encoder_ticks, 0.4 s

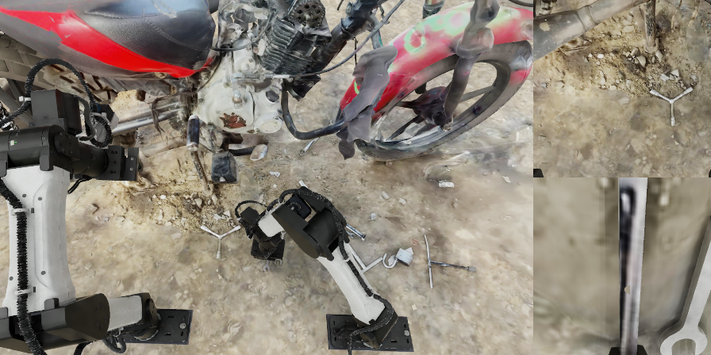R joints 47 140 71 -25 -1 54, 238 -22 23, -5 -4 -100, -13 -99 4, 8. L joints 12 78 98 -83 7 11, 282 321 490, 48 -2 -88, -1 -100 2, 94. Camera -84 -5 1048, 53 0 -85, 3 -100 2
2581,3644,2857,1768,2041,2666,8,2189,2933,3165,1106,2130,2175,94

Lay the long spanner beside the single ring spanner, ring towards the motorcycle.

2588,3657,2874,1798,2046,2679,0,2189,2933,3165,1106,2130,2175,94
